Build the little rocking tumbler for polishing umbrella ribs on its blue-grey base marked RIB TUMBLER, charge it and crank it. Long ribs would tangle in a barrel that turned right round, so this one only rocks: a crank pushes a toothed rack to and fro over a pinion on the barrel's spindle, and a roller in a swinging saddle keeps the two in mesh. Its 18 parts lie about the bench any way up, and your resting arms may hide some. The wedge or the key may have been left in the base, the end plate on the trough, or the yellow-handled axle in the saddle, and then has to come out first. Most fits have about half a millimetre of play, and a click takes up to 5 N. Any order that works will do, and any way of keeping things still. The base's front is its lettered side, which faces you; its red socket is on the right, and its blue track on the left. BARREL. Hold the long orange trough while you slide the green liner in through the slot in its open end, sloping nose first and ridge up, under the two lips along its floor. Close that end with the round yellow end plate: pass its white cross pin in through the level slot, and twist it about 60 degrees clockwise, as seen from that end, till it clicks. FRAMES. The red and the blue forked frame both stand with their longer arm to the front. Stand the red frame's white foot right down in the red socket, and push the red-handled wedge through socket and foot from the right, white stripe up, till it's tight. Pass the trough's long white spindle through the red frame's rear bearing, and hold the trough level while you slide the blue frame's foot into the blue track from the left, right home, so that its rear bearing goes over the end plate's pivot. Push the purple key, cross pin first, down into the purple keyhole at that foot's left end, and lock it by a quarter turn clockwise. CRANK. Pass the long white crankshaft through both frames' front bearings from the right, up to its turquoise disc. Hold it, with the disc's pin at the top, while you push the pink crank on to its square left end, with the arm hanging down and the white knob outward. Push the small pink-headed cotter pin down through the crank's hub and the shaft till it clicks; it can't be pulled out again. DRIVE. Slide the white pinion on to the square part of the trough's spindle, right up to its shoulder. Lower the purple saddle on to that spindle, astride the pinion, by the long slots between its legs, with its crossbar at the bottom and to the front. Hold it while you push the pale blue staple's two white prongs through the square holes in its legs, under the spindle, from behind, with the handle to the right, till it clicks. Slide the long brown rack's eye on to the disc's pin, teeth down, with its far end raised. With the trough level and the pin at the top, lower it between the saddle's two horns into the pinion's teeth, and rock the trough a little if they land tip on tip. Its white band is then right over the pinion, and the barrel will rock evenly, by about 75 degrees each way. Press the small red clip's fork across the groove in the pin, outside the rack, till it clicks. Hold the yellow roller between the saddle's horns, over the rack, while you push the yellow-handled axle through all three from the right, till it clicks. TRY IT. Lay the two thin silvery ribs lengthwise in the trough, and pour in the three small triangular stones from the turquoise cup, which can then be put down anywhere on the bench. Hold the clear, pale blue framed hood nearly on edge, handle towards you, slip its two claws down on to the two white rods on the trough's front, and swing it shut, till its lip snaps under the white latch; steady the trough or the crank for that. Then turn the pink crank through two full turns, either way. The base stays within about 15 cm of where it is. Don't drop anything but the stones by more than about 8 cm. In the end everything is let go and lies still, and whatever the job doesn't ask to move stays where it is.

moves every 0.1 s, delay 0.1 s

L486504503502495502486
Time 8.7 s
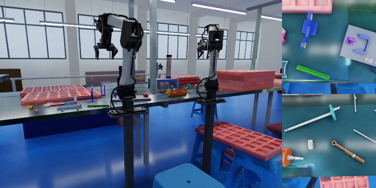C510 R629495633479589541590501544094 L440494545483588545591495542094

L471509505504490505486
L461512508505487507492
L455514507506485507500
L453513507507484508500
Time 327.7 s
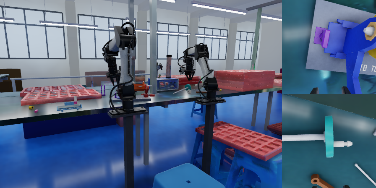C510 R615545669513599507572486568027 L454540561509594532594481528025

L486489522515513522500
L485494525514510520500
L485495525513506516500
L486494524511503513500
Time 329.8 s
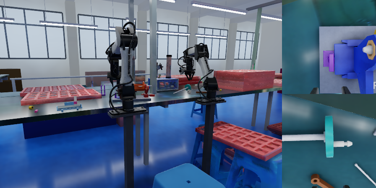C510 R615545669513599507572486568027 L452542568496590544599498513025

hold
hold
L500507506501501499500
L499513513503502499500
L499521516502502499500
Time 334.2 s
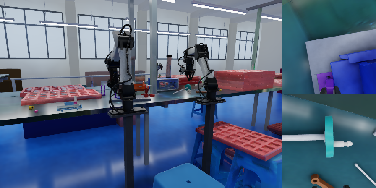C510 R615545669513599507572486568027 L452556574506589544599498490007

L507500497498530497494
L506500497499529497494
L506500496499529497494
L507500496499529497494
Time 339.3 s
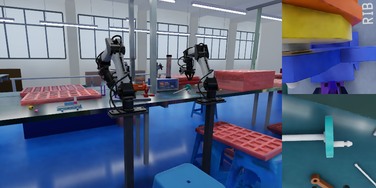C510 R615545669513599507572486568027 L454556574544590501509497400019

L501502499
L501502499
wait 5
R500507504501500501500
R500514508502499502500
R500521508
R502526507
R503528507
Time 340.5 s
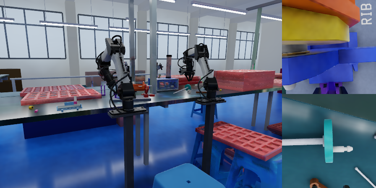C510 R615549670512599507572486568027 L454556574544590501509497400019

R504526507
R504521507
R503520505
R503519505
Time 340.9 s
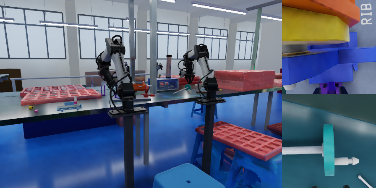C510 R616554671512599509572485568027 L454556574544590501509497400019

R502520502
R503518502
R503517502498499501500
R503517501
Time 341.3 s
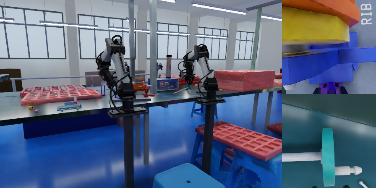C510 R616557671512599509572485568027 L454556574544590501509497400019

R503517500
R503519499497500501500
R503519498496500501500
R503518498496500501500
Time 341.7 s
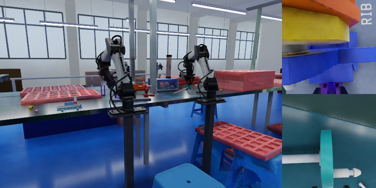C510 R616557671512599510572485568027 L454556574544590501509497400019

R503518498497500501500
R502516498497499501500
R503516498497499501500
R502513498497499501500
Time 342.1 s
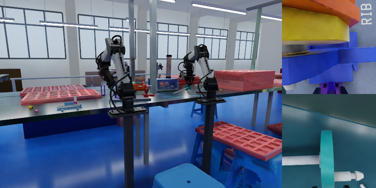C510 R617559671512599508572485568027 L454556574545590501509497400019

R501510498
R499505499
hold
hold
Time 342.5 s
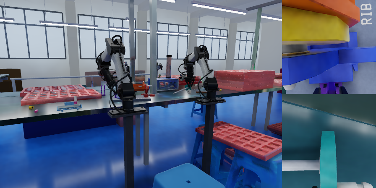C510 R617562671511599506572487569027 L454556574545590501509497400019

R499499500500500500473
R499499500500500500473
R499499500500500500490
R500499500500500500490
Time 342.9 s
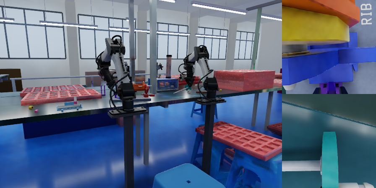C510 R617562671511599506572487569010 L454556574545590501509497400019

R500499500500500500490
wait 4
R500491497499501500490 L497490496498500499500
R500484493497501500490 L494479492497500498500
R499472495499502499490 L491465492498496497500
R497462496500504499490 L487454494500492497500
R486463488503506499490 L495458490501487496500
